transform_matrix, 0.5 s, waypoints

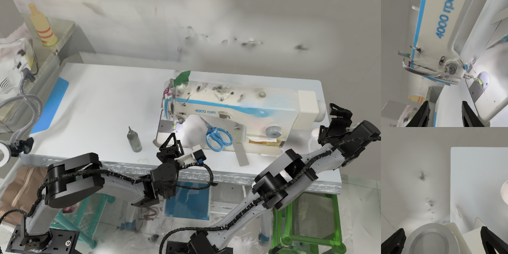R 477 -660 122, 95 6 -30, -31 3 -95, 93. L 338 -137 108, 100 0 -1, -1 -36 -93, 42. Camera -164 -241 931, 56 6 -83, 10 -99 0
right matrix: 0.051 -0.307 0.950 0.477 -0.997 0.033 0.064 -0.660 -0.051 -0.951 -0.304 0.122; gripper: 0.093
left matrix: 0.001 -0.009 1.000 0.338 -0.932 -0.363 -0.002 -0.137 0.363 -0.932 -0.009 0.108; gripper: 0.042

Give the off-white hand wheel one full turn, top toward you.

right matrix: 0.016 -0.579 0.815 0.482 -0.999 0.013 0.029 -0.631 -0.027 -0.815 -0.578 0.141
left matrix: 0.002 -0.009 1.000 0.339 -0.932 -0.363 -0.002 -0.137 0.363 -0.932 -0.009 0.108
